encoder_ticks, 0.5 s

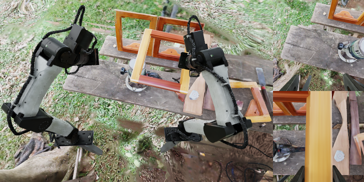R joints 15 70 92 -80 18 26, 265 -294 313, 58 -16 -80, -28 -96 0, 41. L joints -39 85 113 -85 -22 -32, 280 164 352, 63 -3 -78, -2 -100 2, 69. Camera -187 -27 898, 47 -3 -88, -4 -100 1
2215,2842,3098,1142,2250,2338,41,1607,3014,3330,1084,1801,1687,69

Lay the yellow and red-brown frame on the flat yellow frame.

1701,2712,2911,1182,2041,2025,0,1616,3019,3320,1108,1786,1707,70
